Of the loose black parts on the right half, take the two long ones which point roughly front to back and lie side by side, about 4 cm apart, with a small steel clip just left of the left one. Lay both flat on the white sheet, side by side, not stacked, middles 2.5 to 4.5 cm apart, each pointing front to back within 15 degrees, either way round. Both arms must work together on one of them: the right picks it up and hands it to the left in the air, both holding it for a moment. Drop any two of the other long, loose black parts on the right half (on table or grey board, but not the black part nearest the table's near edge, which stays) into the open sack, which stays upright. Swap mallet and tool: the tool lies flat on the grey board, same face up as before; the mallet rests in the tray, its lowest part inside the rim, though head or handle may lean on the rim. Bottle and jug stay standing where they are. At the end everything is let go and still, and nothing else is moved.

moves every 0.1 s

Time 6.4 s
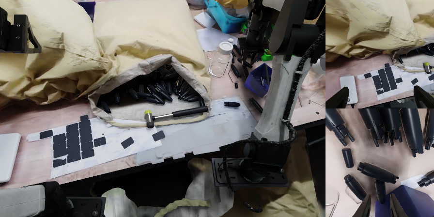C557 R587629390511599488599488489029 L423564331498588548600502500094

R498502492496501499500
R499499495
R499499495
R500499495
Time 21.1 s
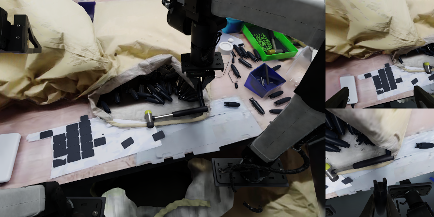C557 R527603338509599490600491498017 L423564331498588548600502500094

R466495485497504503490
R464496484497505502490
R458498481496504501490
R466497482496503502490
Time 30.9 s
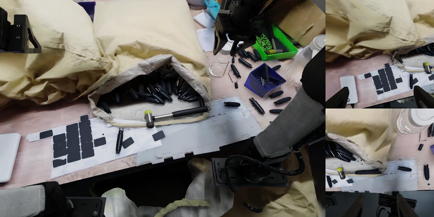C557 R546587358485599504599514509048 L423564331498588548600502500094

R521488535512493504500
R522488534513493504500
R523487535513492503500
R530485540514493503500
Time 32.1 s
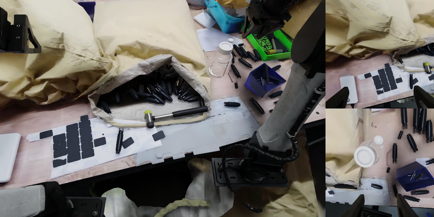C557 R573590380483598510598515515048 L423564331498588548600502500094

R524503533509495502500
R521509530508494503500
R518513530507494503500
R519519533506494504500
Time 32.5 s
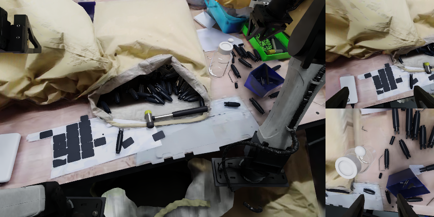C557 R580597386481598507597518517048 L423564331498588548600502500094

R516516530506495503500
R511520525504495504500
R506522522503495505500
R504528521501496506500
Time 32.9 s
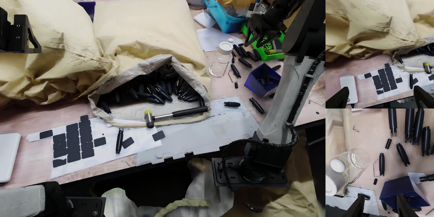C557 R582607390478597500596522518048 L423564331498588548600502500094

R504523519502497506500
R500520514503498505500
R497514512504498504500
R494513510505498504500
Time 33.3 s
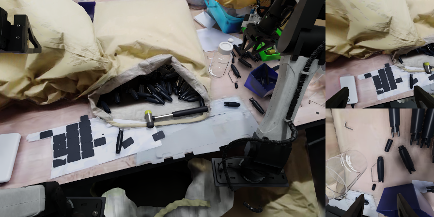C557 R582616390475596493595526517048 L423564331498588548600502500094

R492516509504498504500
R493516509504499504500
R493512512505499503500
R493510512505499503500
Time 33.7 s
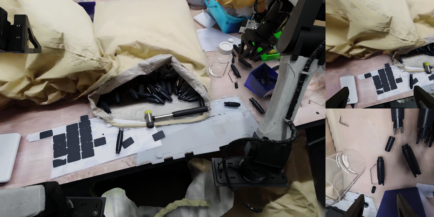C557 R581620389473596491595528516048 L423564331498588548600502500094

R492510512505499503500
R492510511505499503500
R497508510504499501500
R501506510504499499500
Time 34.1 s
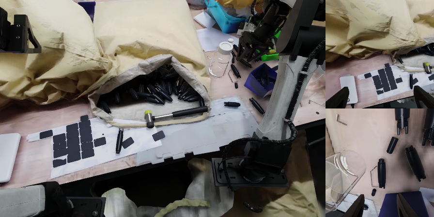C557 R580622388473596489594528516048 L423564331498588548600502500094

R502503511505500499500
R502502511505500499500
R502501511505500499500
R502501511505500499500
R502501511505500499500
R502501511505500499500
R502501511505500499500
R502501511505500499500
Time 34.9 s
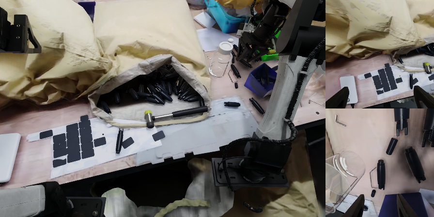C557 R580623389473596490594528517048 L423564331498588548600502500094

R501501509505500499500
R501501507504500499500
R500500504
hold
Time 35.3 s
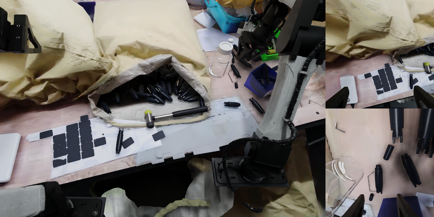C557 R581623391474596493595527518048 L423564331498588548600502500094

hold
hold
hold
hold
R500498500
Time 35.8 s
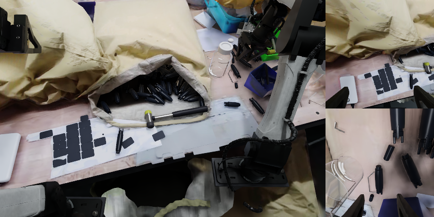C557 R581624391474596493595527518048 L423564331498588548600502500094

R500497500
R500497500
R497506501501500500480
R495514501501500500480
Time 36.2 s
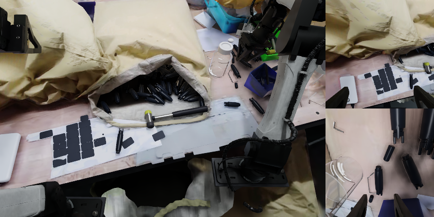C557 R580626391474596492595527517034 L423564331498588548600502500094

R494517502501500500489
R495514505
R497510507503501500500
R498507506503501500500
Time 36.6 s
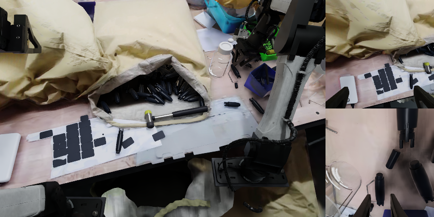C557 R578631391474596492595527518029 L423564331498588548600502500094

R498507504
R498507503
R497507502
R497507503
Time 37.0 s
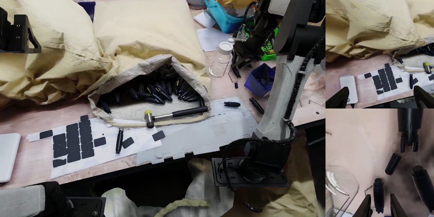C557 R578634391474596493595527517029 L423564331498588548600502500094

R497506503
R498504503
R499503502
hold
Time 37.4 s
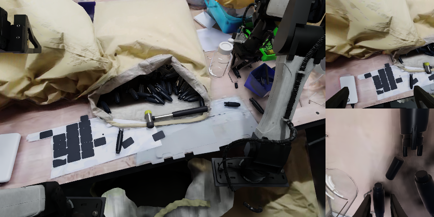C557 R577635391474596494595526517029 L423564331498588548600502500094

hold
hold
hold
hold
hold
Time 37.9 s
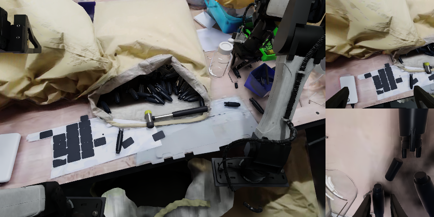C557 R577635391475597494595526518029 L423564331498588548600502500094

R499499500500500501471
R499499500500500501471
R499499500500500501485
R499499500500500501485
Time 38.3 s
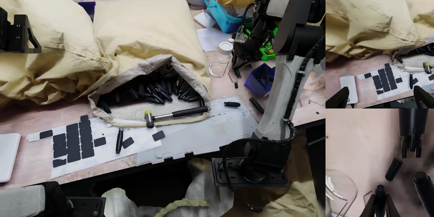C557 R577635391474597494595526518016 L423564331498588548600502500094

R499499500500500501485
R506488501
R512477502501499501490
R514467502
R515463499
R514464493
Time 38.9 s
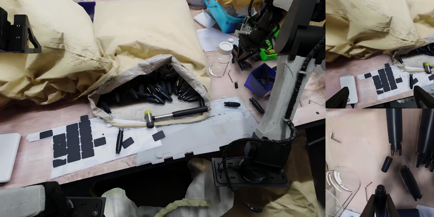C557 R581626394475597498595525518016 L423564331498588548600502500094

R511464490497498502490
R505480489496498502490
R501495489495498502490
R498506490495498502490
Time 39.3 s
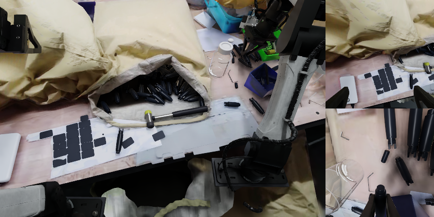C557 R582620394475597498595525518016 L423564331498588548600502500094

R498509492496498501490
R497512493496498501490
R497513495496499501490
R498511498
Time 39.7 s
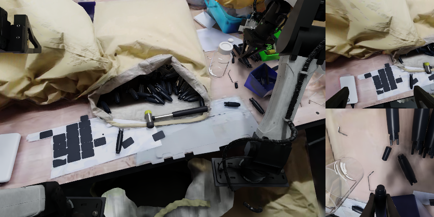C557 R582622392474596495595526517016 L423564331498588548600502500094

R499509500
R499508500
R499506501
R499506501
R499506500
R499506500
R499506500
R499505500
R499505500
R499505500
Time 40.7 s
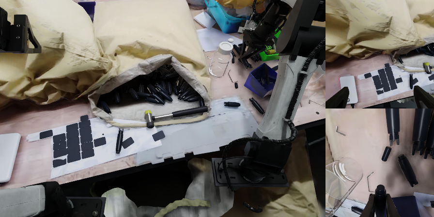C557 R582623392474596495595527517016 L423564331498588548600502500094

R499504500
R499504500
R499504500
R499502500
R499502500
R499502500
R499502500
R499502500
hold
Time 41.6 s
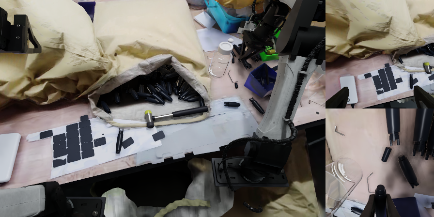C557 R581623392474596494595527517016 L423564331498588548600502500094

hold
hold
hold
hold
R501485500502499502490 L506499498501500498460
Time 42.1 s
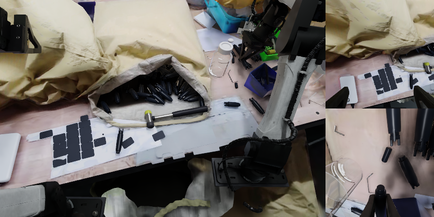C557 R581624392474596494595527517016 L423564331498588548600502500085

R502470500505499503490 L511498495502499497460
R503459500506499504490 L514498493503499495470
R501448495508499504490 L517499492503499494490
R500441488510499504490 L517501493503498493495
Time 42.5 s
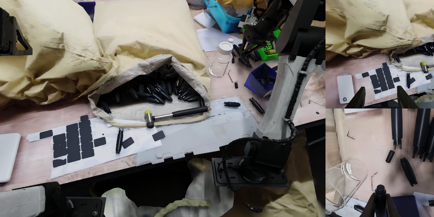C557 R580618394471596498594529519016 L426564329500587549600499501046

R500439483510500504490 L517503496502499493500
R498433478514500504490 L520506497502499491500
R496435474515499505490 L523506496503499490500
R495444473513499505490 L523505496504499490500
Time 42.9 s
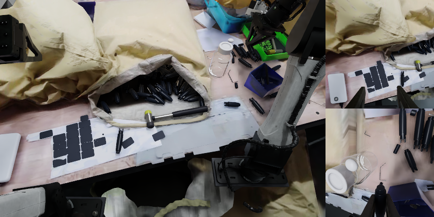C557 R579603389467594508593530523016 L431567327505588548600493502046

R492449475513498505490 L524503495504498489500
R488453473513498506490 L525503496504498488500
R485455471513498506490 L526505496504498488500
R480458470512498507490 L527506495504498487500
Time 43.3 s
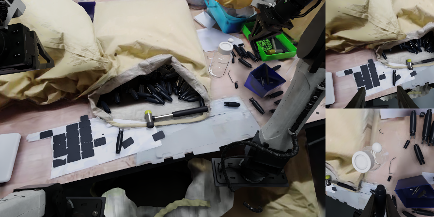C557 R575593381462591515591533526016 L437570324512587549599485503046

R475461471511498508490 L527505495504497487500
R471467470509498509490 L527504495504497486500
R477474479508498507490 L521501498503498489500
R473478480505498508490 L519502498503497489500
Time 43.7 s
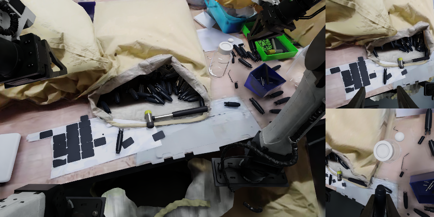C557 R569587373455588518588539529016 L443572321518585550597476505046

R466482479503498510490 L520503498503497490500
R459485474501498512490 L522506496503497489500
R467483479501499510490 L518502498504498491500
R467483482500500510490 L517502499504497491500
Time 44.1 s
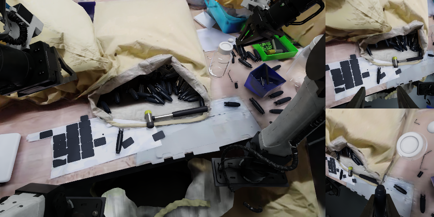C557 R558587367447584513582547531016 L448574319523583551595469507046

R464487481497501510490 L519503499504497490500
R458491476493500512490 L522505497504496489500
R468488482496501509490 L516502499504496491500
R469490484494502509490 L517501500504496491500
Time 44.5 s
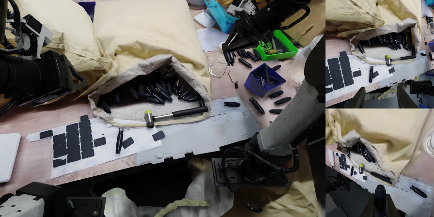C557 R548588362440580504577557528016 L454577316529580552592462508046

R467493483490503508490 L519502501504496490500
R466495482488502508490 L520504500504496490500
R463494481488502507490 L521504499504495489500
R462495481487503507490 L522503500505494488500
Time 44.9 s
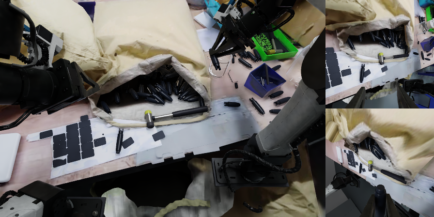C557 R537589357436577494574564522016 L461580314536577552588454508046

R467495483488503506490 L518502502504495490500
R466492484494504508490 L517502504504494490500
R464490485499504509490 L517502506505493490500
R460488482502504511490 L521504504505494489500
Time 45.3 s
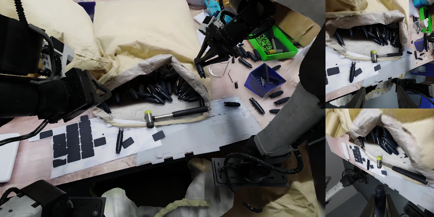C557 R526592350433573485571569514016 L467583312542574552584446509046

R457483482504503512490 L520503505505494489500
R458482482504504513490 L519501509505493489500
R458484483503504514490 L518501510505493489500
R471484490502504511490 L513498510505494491500
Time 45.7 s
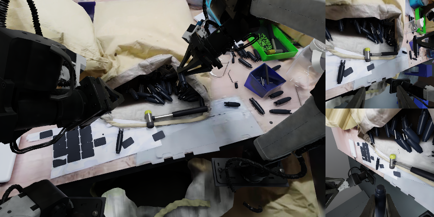C557 R513592342428567483566574514016 L474587311546571553579440511046

R471486492503504512490 L514500510505494491500
R467488492503504513490 L517502512505495490500
R469490489503503512490 L517504511505496491500
R466490492503502512490 L516506514504496492500
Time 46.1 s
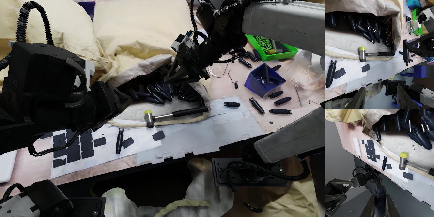C557 R505595336424562482562578510016 L478590312550568554575435512046

R468491500504503513490 L516504516504496493500
R473492502505503512490 L514504516504496495500
R477493505505503509490 L512503514504497496500
R481491508506503508490 L509502512504497496500
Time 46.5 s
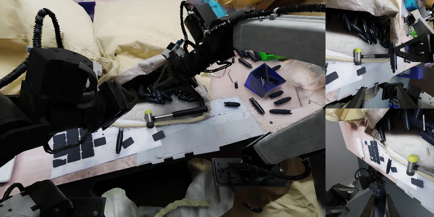C557 R497599335421559481558581508016 L481593315551566555573433513046

R484491509506503506490 L507500511503497496500
R487495508505503504490 L506499510503498496500
R490497509505503503490 L506499509503498497500
R491499509505503502490 L505500508503499497500
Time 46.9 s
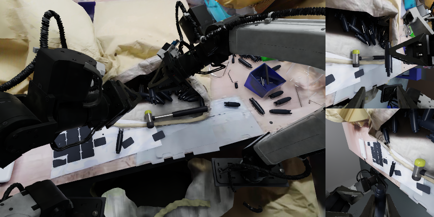C557 R494599334420557482556582508016 L483593317552565556572431513046

R492501510505503501490 L504501507502499497500
R492502510505503501490 L504502507502499497500
R493502510505503500490 L505502506501499497500
R495500510505503500490 L505501505502500499500
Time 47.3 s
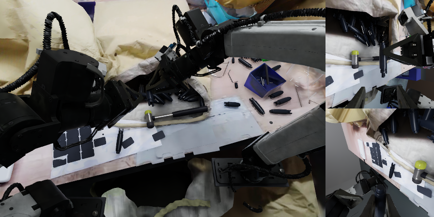C557 R492602335420557482557582507016 L483594317552564556571431513046

R496497510506503501490 L504500504503501500500
R497494509506503501490 L503499504503501500500
R498494509506503501490 L503498504503501499500
R498494508506503501490 L503498504503501499500
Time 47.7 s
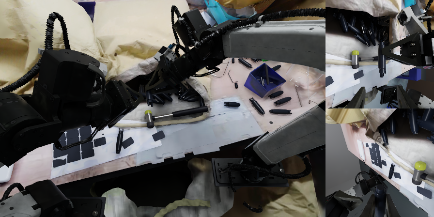C557 R492602335420558482557582507016 L483594317552565556571431514046

R498494508506503502490 L503498504503501499500
R499494508506502502490 L503498504503501499500
R499493508506502502490 L503498504503501499500
R498492509506502502490 L502499503
